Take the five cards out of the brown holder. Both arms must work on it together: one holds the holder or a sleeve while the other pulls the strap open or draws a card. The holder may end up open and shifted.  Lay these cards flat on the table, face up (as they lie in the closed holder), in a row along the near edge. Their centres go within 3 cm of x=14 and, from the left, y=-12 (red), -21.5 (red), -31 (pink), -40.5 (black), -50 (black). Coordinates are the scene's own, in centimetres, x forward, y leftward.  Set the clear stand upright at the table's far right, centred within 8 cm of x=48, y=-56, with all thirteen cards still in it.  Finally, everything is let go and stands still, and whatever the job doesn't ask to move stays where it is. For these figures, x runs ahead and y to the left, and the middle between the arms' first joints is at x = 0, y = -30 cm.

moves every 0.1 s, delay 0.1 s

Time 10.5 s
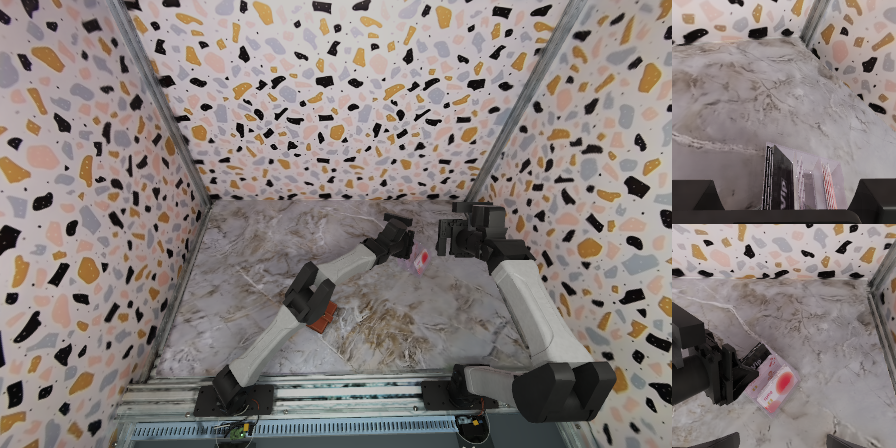C549 R588665371498567575600500502074 L570707399564548560576469443033

L501498499
L501498499
R500500500500500500464 L501498500501500500525
R500500500500500500464 L501498500501500500525
R500500500500500500477 L500498500501500500524
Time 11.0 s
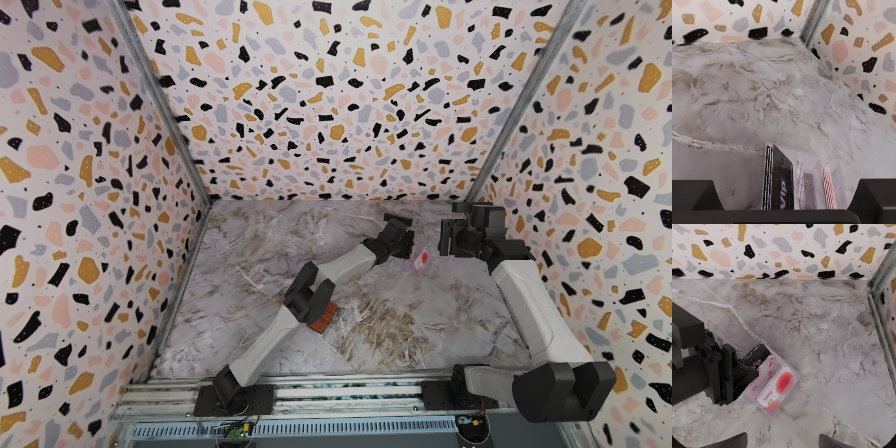C549 R588665371498567575600500502039 L570707399564548560576469443052

L500498501501500500505
R500500500500500500507 L500498501
hold
hold
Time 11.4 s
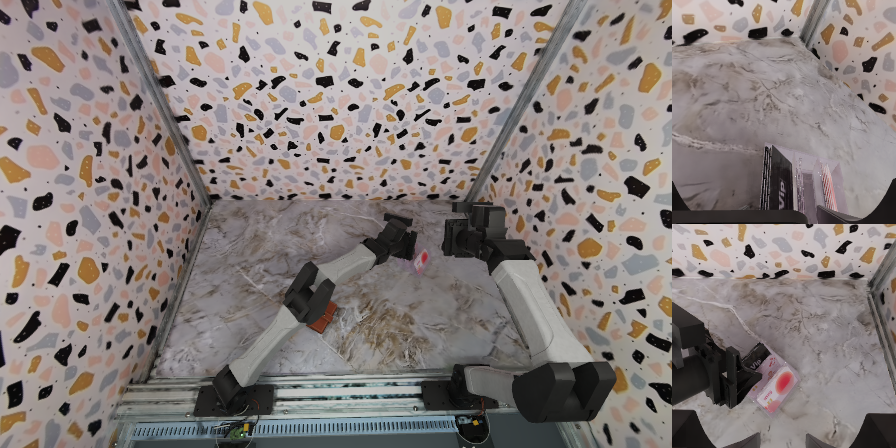C549 R588665371498567575600500502038 L570707399564548560576469443058

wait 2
L497493502
L495487503499499500500
L493475505
L490463506
L476462494
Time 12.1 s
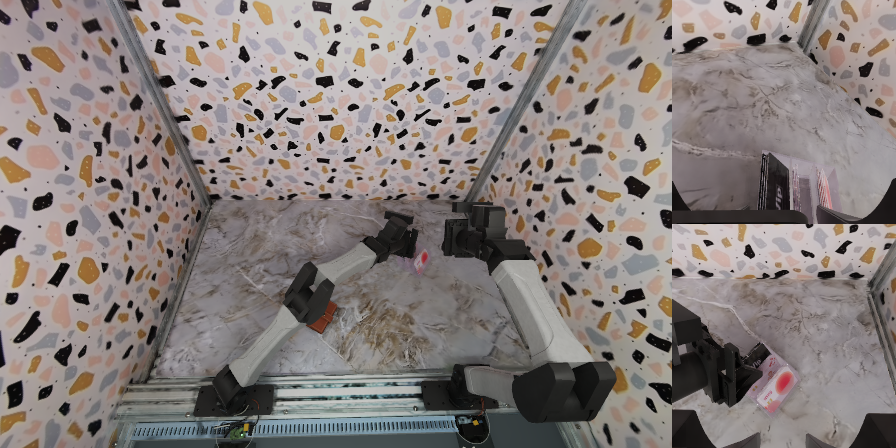C549 R588665371498567575600500502038 L571702400565546561576469443058

L461472481497500503500
L445481461492497502500
L444475453493495496500
R484504492498495499500 L445473448489487488500
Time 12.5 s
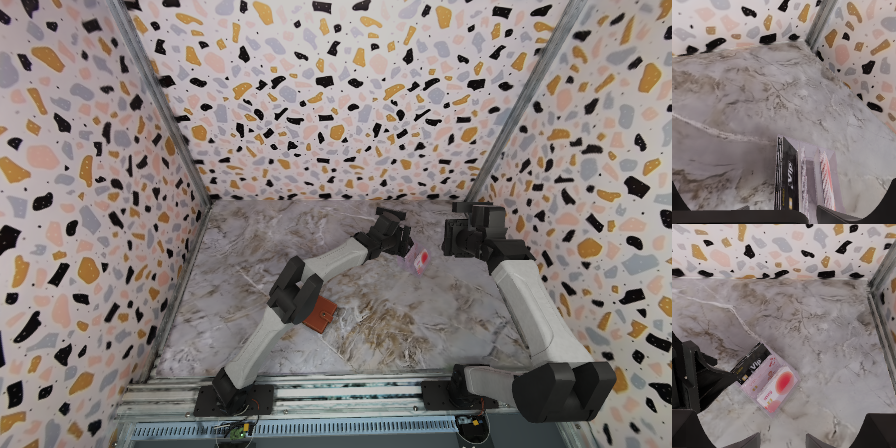C549 R588665371498567575600500502038 L558696393561552560579470446058

R468508484497490498500 L448473448485479482500
R449513473495483497500 L449480448481472479500
R440520463492480496500 L448488447478469479500
R439528458489480494500 L447497444476468479500
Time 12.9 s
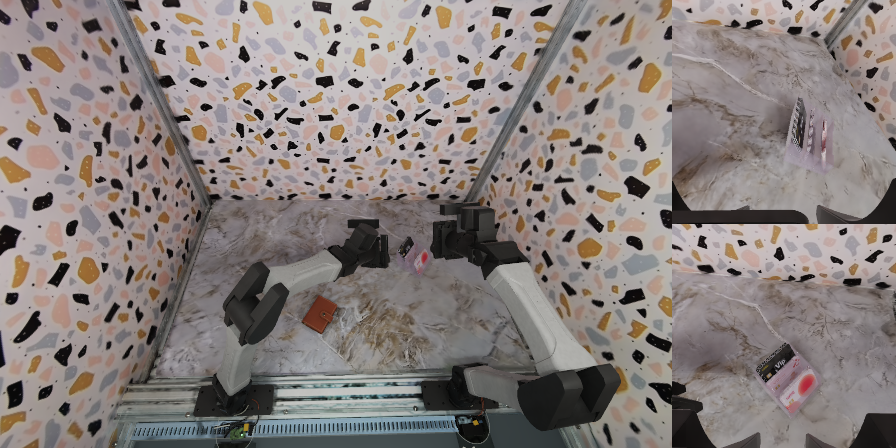C549 R573664367485565574598499521038 L537689373554555564583452470058

R441534456486481492500 L446502442474467480500
R443537456486482491500 L447506439473467480500
R446539458486483490500 L446510439472467481500
R446543461485483489500 L440519437470468482500
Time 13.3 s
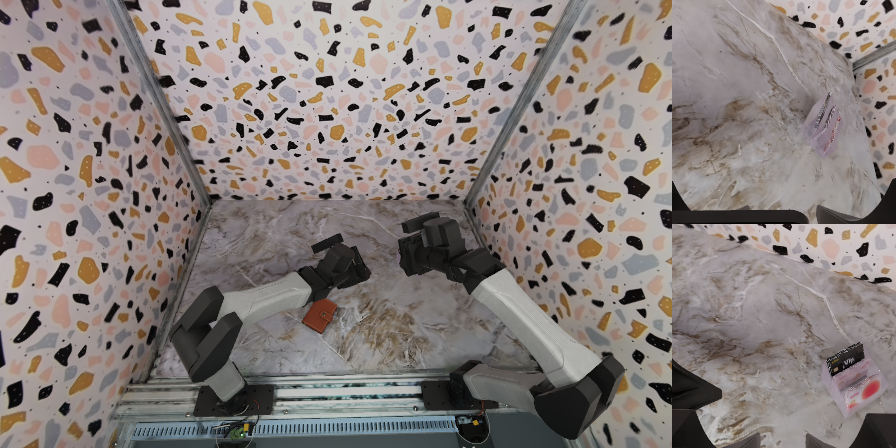C549 R548667355467569564588498547038 L521687355546558567574433506058

R446545464485483487500 L436528437468468484500
R445543467486483487500 L434537438467468486500
R443536471489482489500 L434542440466468486500
R440531480491482491500 L437546446472474491500
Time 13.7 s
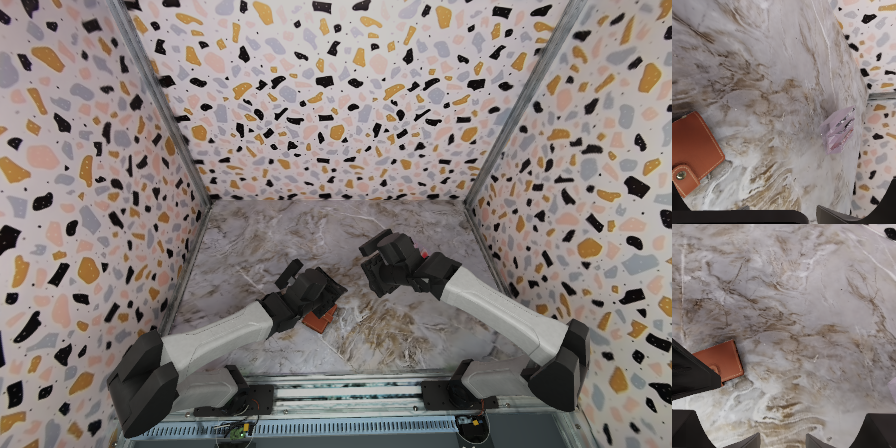C549 R530678345461579548576498565038 L505689340541564566555426538058

R437531485492481492500 L440550452477481495500
R436538492492479493500 L452547464483488499500
R437545495492477494500 L461544472486493502500
R449550498494481496500 L476535480488497503500
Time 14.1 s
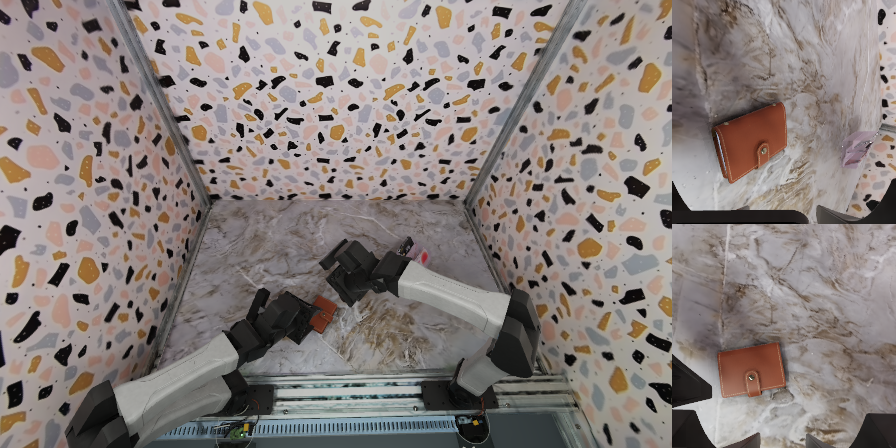C549 R510688342460585534562498578038 L490697329535569564540427556058

R459551499496485498500 L486527483490499503500
R473544498498490500500 L492523484491501502500
R481537498500493501500 L494521485491501502500
R488526498500495501500 L494521485491501502500
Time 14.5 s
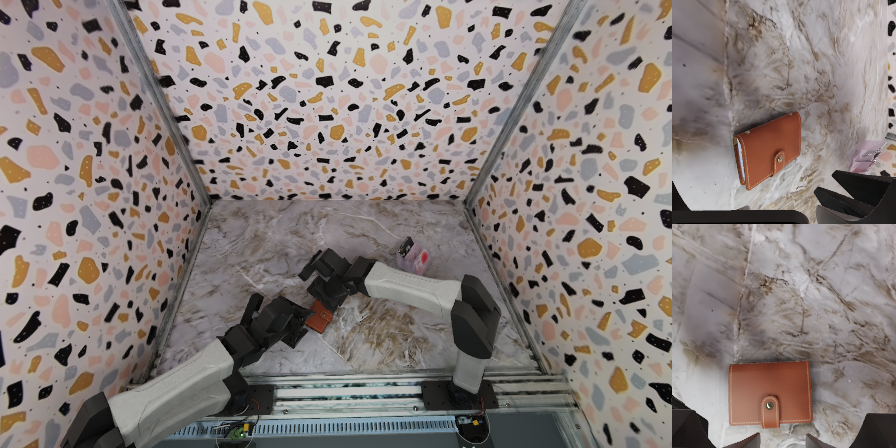C549 R499701342459588525553501585038 L486699328533570563538429559058

R495522496500496499500 L494520485491501502500
R498520494499496497500 L494518487492500502500
R501520493498497496500 L495512491494500501500
R502521492498497496500 L498505496
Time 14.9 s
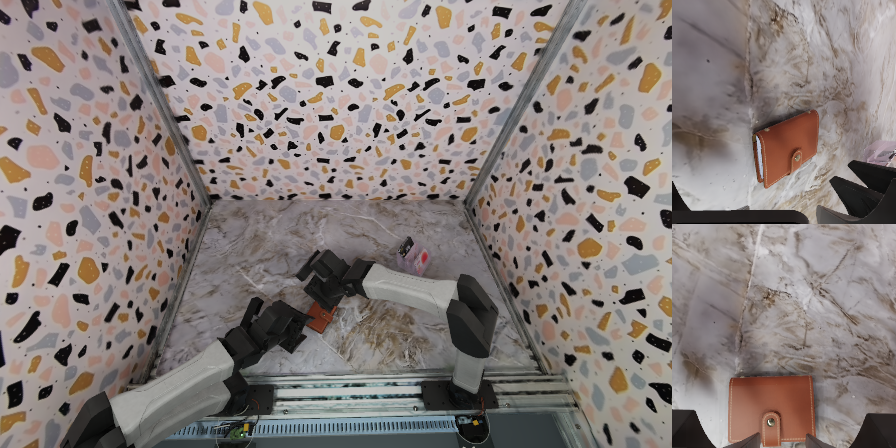C549 R496701343455586526552501586038 L485704324532575558540434563058

R503521492497497496500
R503519492497497496500
R502512495498498497500
R501504498
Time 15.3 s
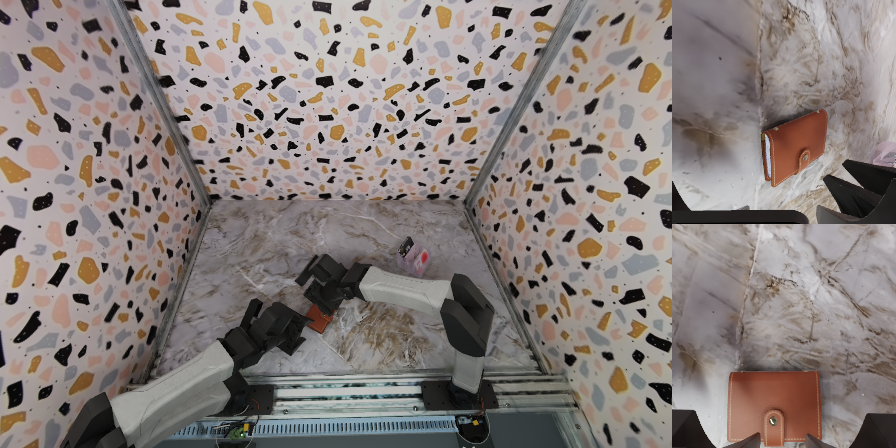C549 R497707341458588523550501587038 L485705324533576557540434564058

hold
hold
hold
R494502499 L500505504501500500460
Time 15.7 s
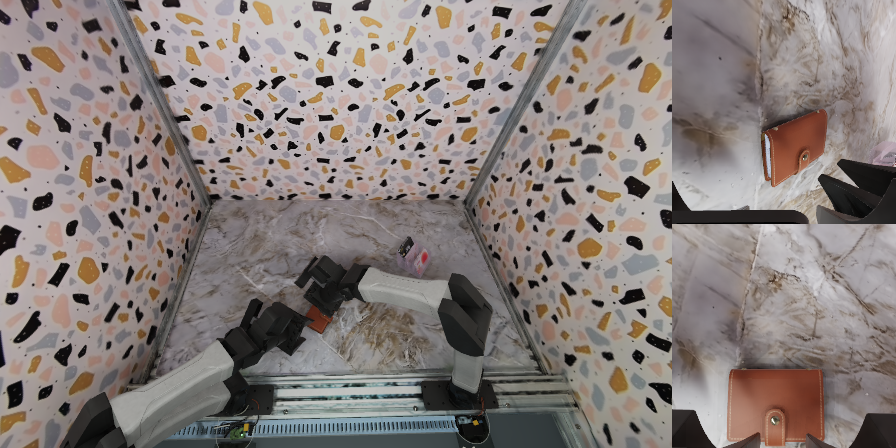C549 R497707341458588523549501587038 L485705324533575557540434564058

R487507497 L500511508501500500460
R488510497 L504513513501500500460
R491512499 L510511516502501499477
R495509503 L515507518503503498500
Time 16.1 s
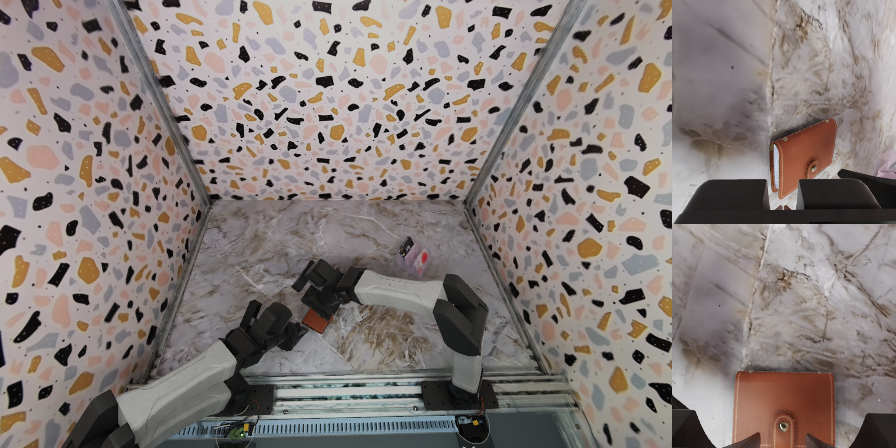C549 R495710339458588522547501588038 L483709325530577556539437567001

R497508505501503501500 L515504519505503497500
R499507504501503501500 L513498516506503497500
R500509503 L513498515506503497500
R500509503 L512500514505503498500
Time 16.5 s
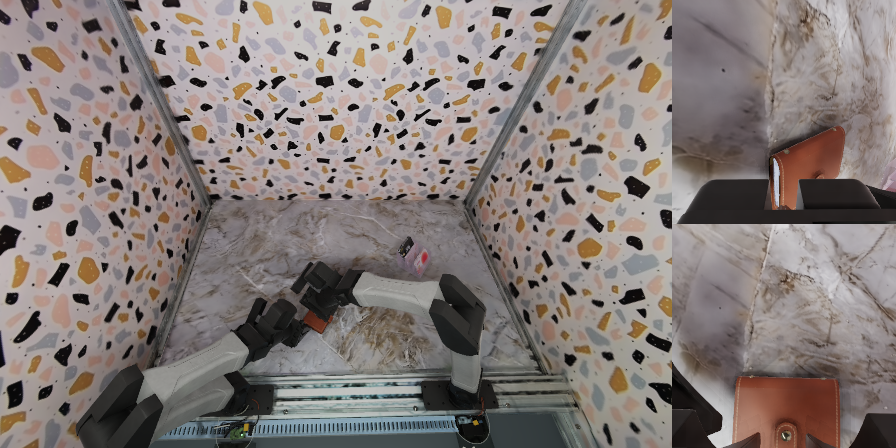C549 R494712340457588522547501588038 L485713328530578555539437567000

R499508503 L510502512504502498500
R499508503 L508503511504502499500
R500508503 L508502509504502498500
R501508502 L507502508503502499500
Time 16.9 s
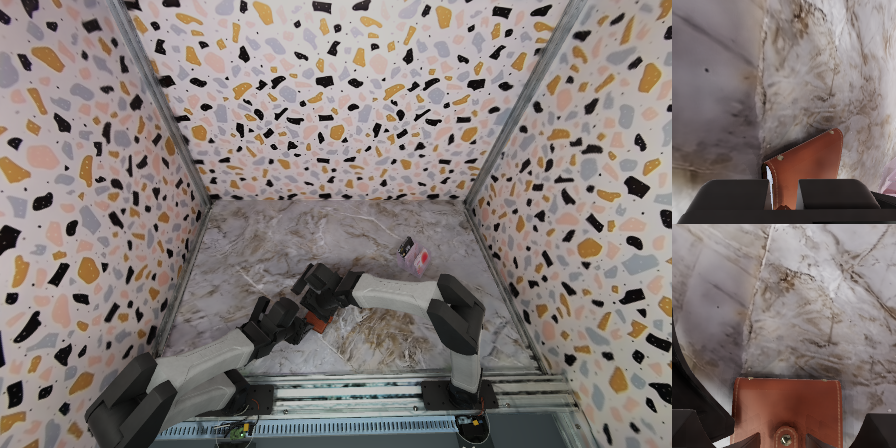C549 R494713340457587522547501588038 L487715331531577556539436566000

R501508502499503499500 L506503506503502499500
R501508502499503499500 L505504505503502499500
R500506502 L504502504503502499500
R500504503 L503502503503502500500
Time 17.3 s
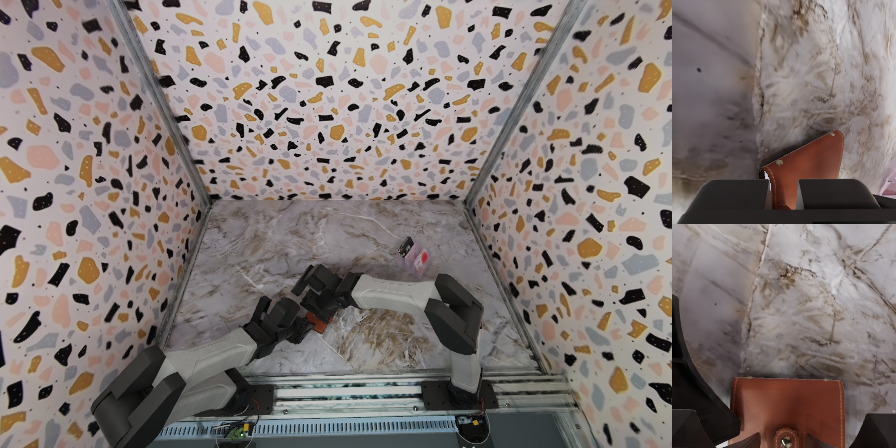C549 R494715340457588522547501588038 L488716332532576557538435566000

R500503503 L502502502
R500502503 L502502502
R500502503 L502502502
R500502503 L502502502
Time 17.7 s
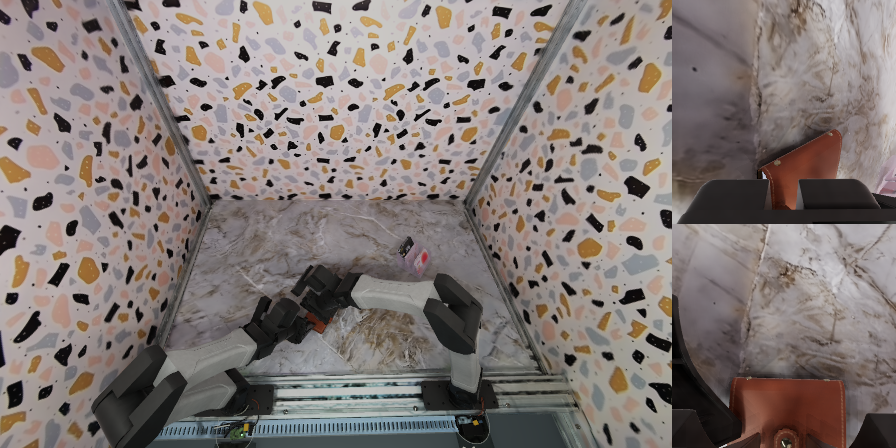C549 R494715340457588522547501588038 L488716332532575557538434565000

R500501502 L501502501
R500499502
R500498503 L499502499
R500498503
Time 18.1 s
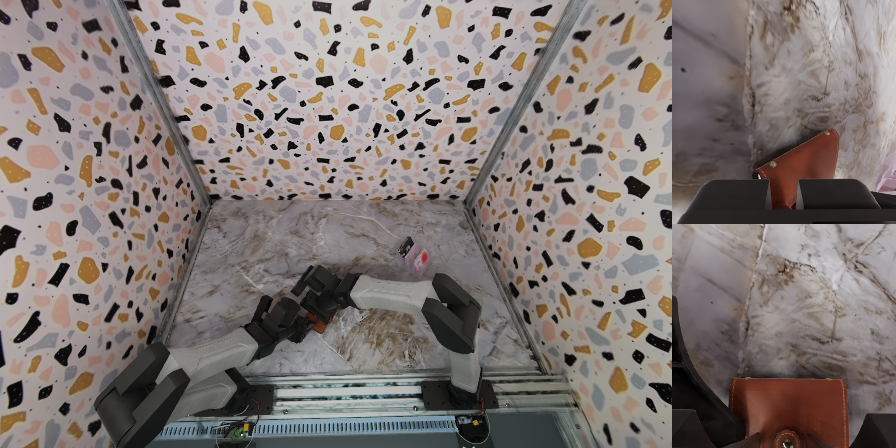C549 R494716339458588522549502587038 L489716332533575558539433564000

R500498502 L499502499
R499498502 L499502499
R499498502 L499502499
R500498502 L499502499
R499498501 L499502499
R499498501
R499498501501500500461 L499504498
R500499502501500500461 L498506497
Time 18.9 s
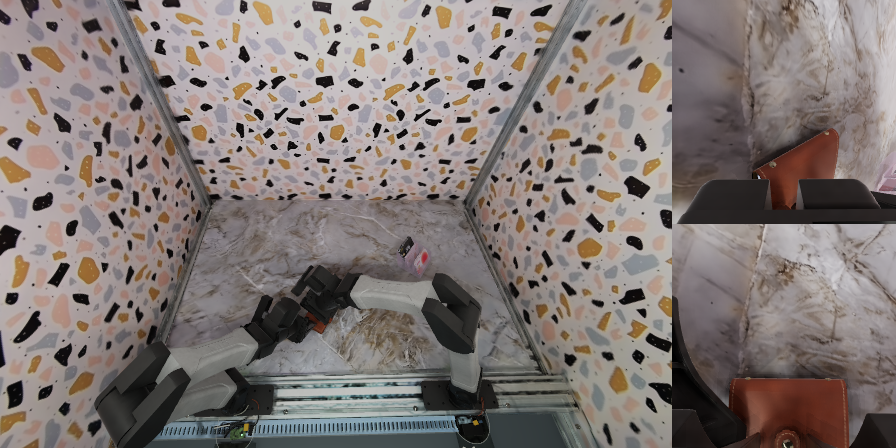C549 R494716340458588523549501587024 L489716332533574558539433563000

R499498501501500500476 L497508496
R498498499500499501482 L496510495
R499494500500499501482 L496510494
R500489502500499501482 L495510494497500502500
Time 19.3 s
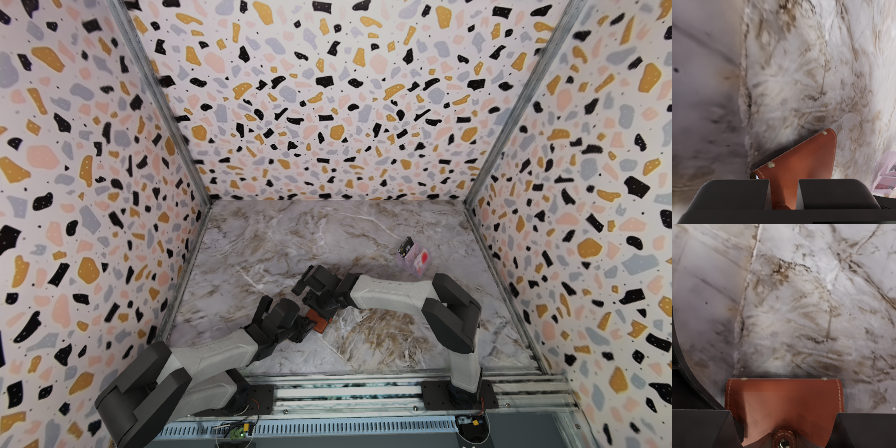C549 R494716340459588523550500587019 L489716333534573560538431562000

R500485501 L495510494496500502500
R500481500 L495510494496499503500
R500479499 L495510493496500503500
R500478499 L494510492495500503500
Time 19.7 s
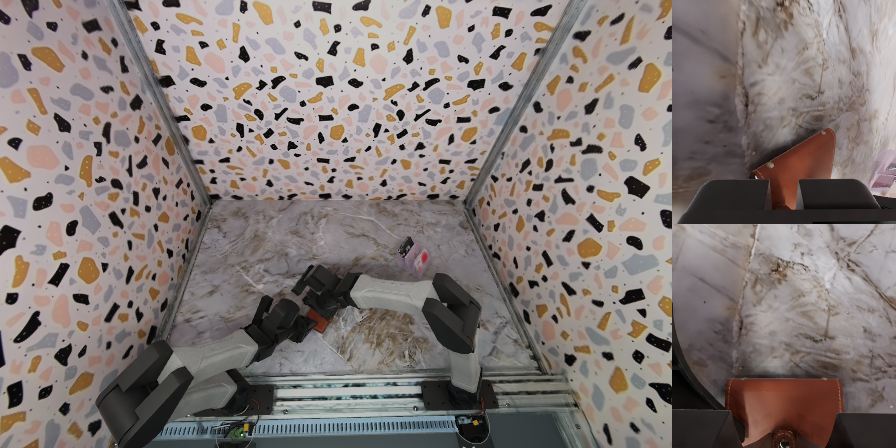C549 R495716340460589523550500587019 L490715333535572560537430561000

R499479499 L493511492495499504500
R499480499 L493511492495499504500
R498480499 L493511492495499504500
R498480499500499503490 L493511493495499504500
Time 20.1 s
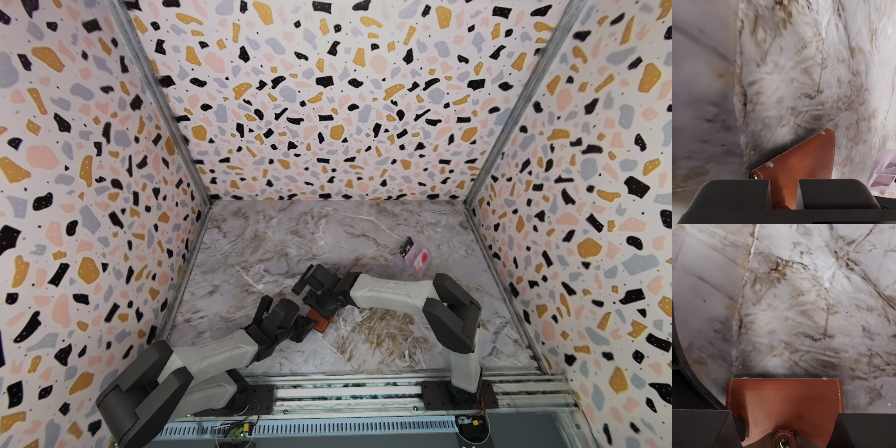C549 R495715340460589523550500587019 L490715333536571560537430561000

R498480499500499503490 L493511493496500504500
R498480499500499503490 L493510493496500504500
R498481499500498503490 L493510493496500504500
R498484499501499503490 L493510493496500504500
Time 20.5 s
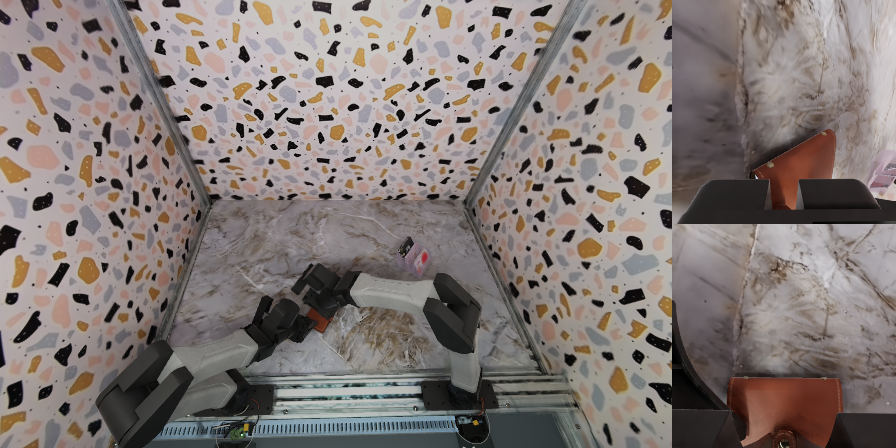C549 R495714340461589523550500587019 L490715333536572560537430562000

R498485500501499503490 L493510494496500504500
R497487501501499503490 L493509494497500504500
R496491501501499503490 L494510494497500504500
R495494502501500503490 L494510493496500504500
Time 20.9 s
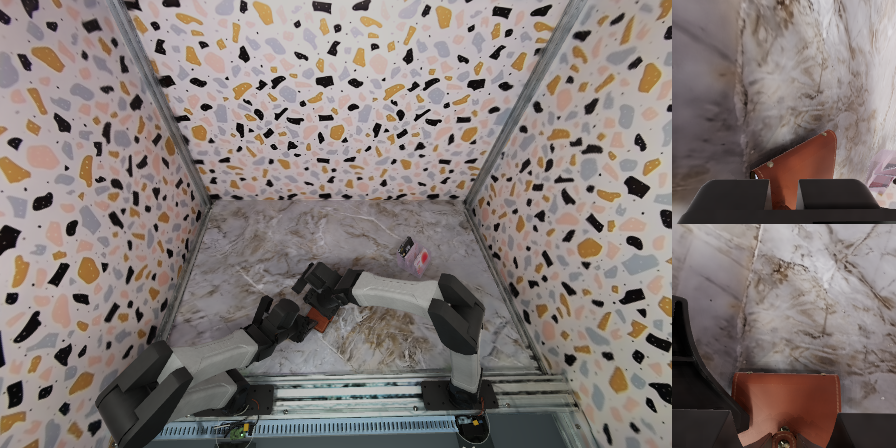C549 R496712340461589522549500587019 L490715333536571560536430562000

R495496502501500503490 L493511493496500504500
R495496502 L493510493496500504500
R495497502 L493510493497500504500
R495497502 L493511493496500505500
R495497502 L493511493496501505500
R495498502 L493511493496501505500
R495498502 L493510494497501504500
R496498502 L494510494497501504500
R496498502 L494510493497501504500
R496498502 L494510492496501505500
R496498502 L493510493497501505500
R496498502 L493511493496501505500
R496498502 L493510494497501504500
R496498502 L493510494497501504500
R496498501 L494510493497501504500
R496498501 L494511492496501505500
R497498501 L494511492496501505500
R497499501 L493511493496501505500
R497499501 L493510493497501504500
R497499501 L494510494497501504500
R498499501 L494510493497501504500
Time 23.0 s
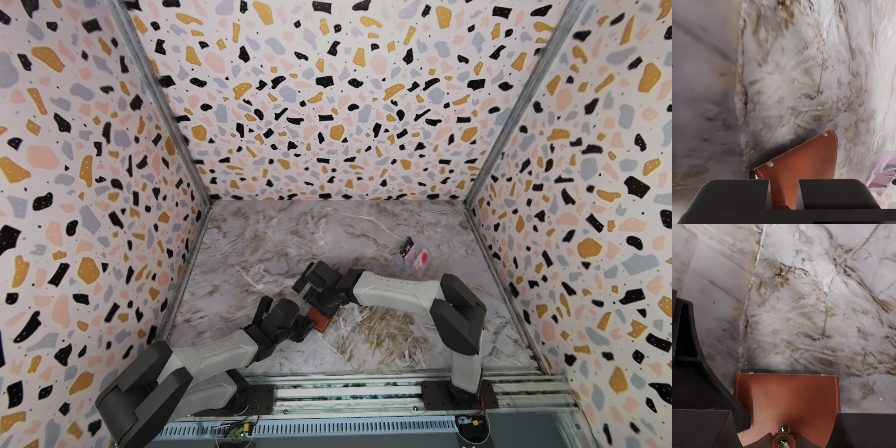C549 R495711340459589523549500587019 L490715333536571560536430562000

R498499502 L493511493496501505500
R498499501 L493510493497501505500
R498499501 L493511493496501505500
R498499501 L493510493497501504500
R498499501 L493510493497501504500
R498499501 L494510493497501504500
L493512492496501505500
L493512492496501505500
L493511493496501505500
L493511493496501505500
L493510493497501505500
R501500500502500505490 L494510493497501504500
R503500499505500509490 L494510493497501504500
R505500497509500516490 L493511493496501505500
R505501497511500521490 L493511493496501505500
